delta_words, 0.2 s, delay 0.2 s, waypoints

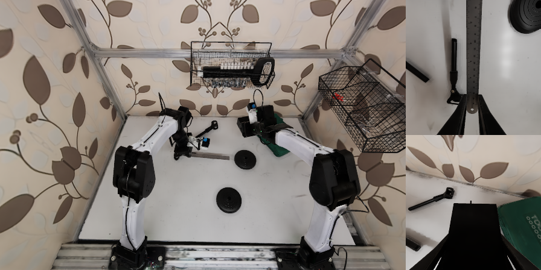R 222 654 590, -19 66 72, 97 0 26, 68. L -67 684 449, 24 97 -2, -9 0 -100, 19. Camera 802, 0 77 63, 100 0 0

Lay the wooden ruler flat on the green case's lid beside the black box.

R right 90 down 10 away 40 cw 1 close 41 L down 2 tipaway 0 close 11
